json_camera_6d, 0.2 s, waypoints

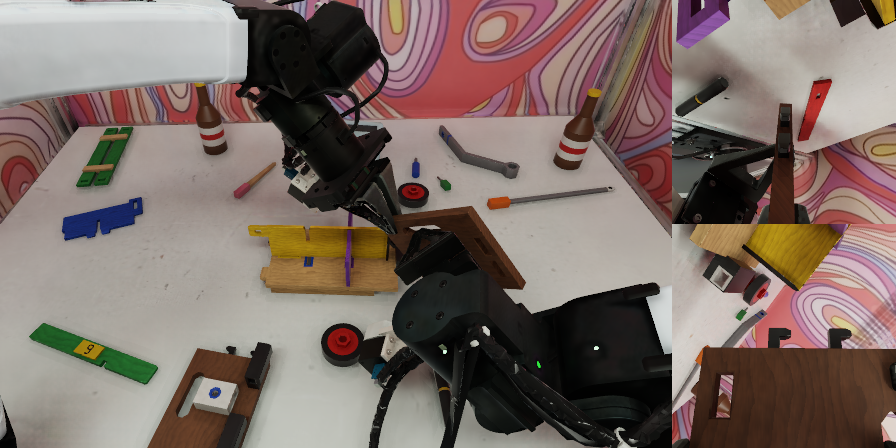R 119 44 485, -5 -45 89, -61 -69 -38, 84. L 61 -3 497, 61 69 38, 54 -72 44, 10. Camera 495, -3 -74 -68
{"right": {"position": [0.119, 0.044, 0.485], "rotation": [-0.788, 0.565, 0.243, -0.614, -0.692, -0.380], "gripper": 0.084}, "left": {"position": [0.061, -0.003, 0.497], "rotation": [-0.579, 0.064, 0.812, 0.538, -0.718, 0.441], "gripper": 0.010}}

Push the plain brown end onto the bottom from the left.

{"right": {"position": [0.118, 0.044, 0.485], "rotation": [-0.788, 0.566, 0.242, -0.614, -0.691, -0.381], "gripper": 0.043}, "left": {"position": [0.061, -0.003, 0.497], "rotation": [-0.580, 0.063, 0.812, 0.539, -0.718, 0.441], "gripper": 0.000}}
